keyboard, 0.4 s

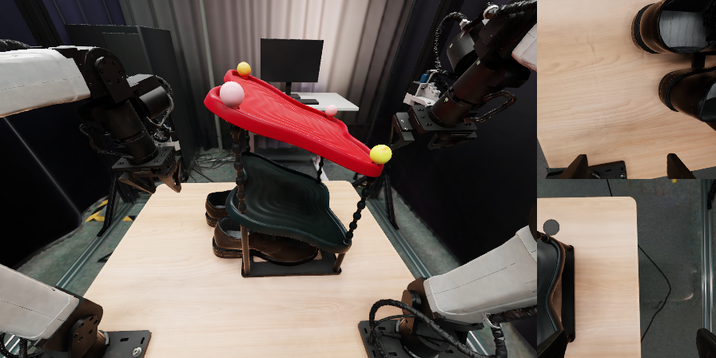R 337 190 414, 0 89 46, 100 -2 3, 94. L -232 278 353, 13 98 12, 99 -12 -6, 58. Camera 487, 1 58 82, 100 -2 0

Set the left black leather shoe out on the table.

L> d25 f12 s4 k4 e1 l2 x1
